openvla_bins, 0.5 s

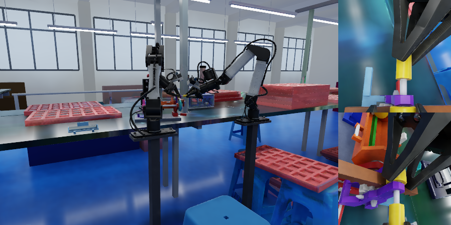R 118 -110 1355, -88 36 30, -10 -78 62, 13. L 56 -111 1358, 75 65 12, 16 0 -99, 33. Camera 288, 0 -98 -18

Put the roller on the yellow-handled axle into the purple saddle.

124 128 127 146 128 132 0 128 128 128 128 128 128 93
